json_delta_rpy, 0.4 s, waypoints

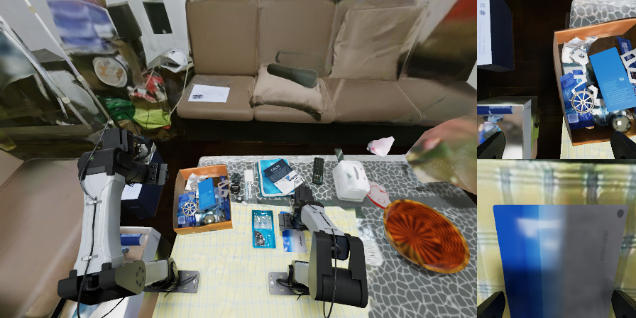R 211 -252 19, 14 0 -99, -2 -100 0, 92. L 274 274 308, 46 1 -89, -1 -100 -1, 92. Camera -89 -45 838, 64 4 -77, 2 -100 -3

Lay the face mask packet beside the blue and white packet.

{"right": {"position": {"x": 27.7, "y": -6.6, "z": 46.1}, "rotation": {"roll": 2.1, "pitch": -12.8, "yaw": -2.6}, "grip": 0.56}, "left": {"position": {"x": 0.1, "y": 0.0, "z": 0.3}, "rotation": {"roll": 0.0, "pitch": -0.1, "yaw": 0.0}}}
